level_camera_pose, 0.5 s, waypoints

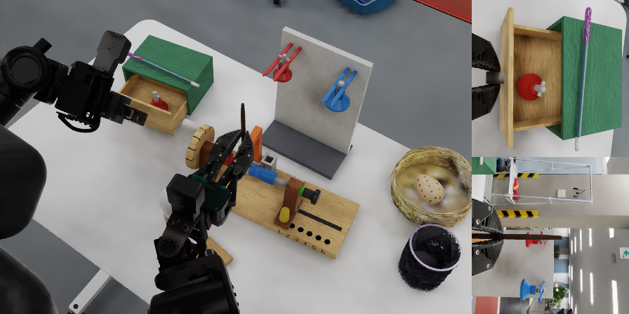R 12 769 602, 44 -7 90, 90 0 -44, 7. L -217 921 775, 24 85 48, 90 -1 -44, 16. Camera 967, 0 81 59, 100 0 0
R503692400544493590590500456007 L446730444524585548590499456016

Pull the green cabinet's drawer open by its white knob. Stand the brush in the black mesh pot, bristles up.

R504686400544493590590501456000 L443730438524585547590499456000
